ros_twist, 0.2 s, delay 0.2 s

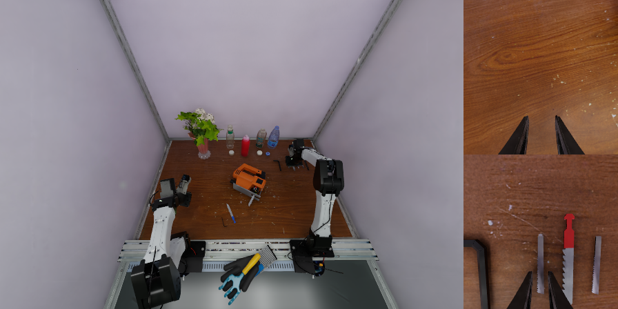R 506 -324 19, 33 0 -94, 0 -100 0, 18. L 239 317 112, 55 -15 -82, -26 -97 0, 29. Camera -116 87 895, 63 -1 -78, -1 -100 1

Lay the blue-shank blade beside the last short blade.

right_twist: {linear: {x: -0.045, y: 0.048, z: 0.067}, angular: {x: -0.03, y: 0.04, z: 0.04}}
right_gripper: {position: 0.023}
left_twist: {linear: {x: 0.000, y: 0.000, z: 0.000}, angular: {x: 0.00, y: 0.00, z: 0.00}}
left_gripper: {position: 0.030}
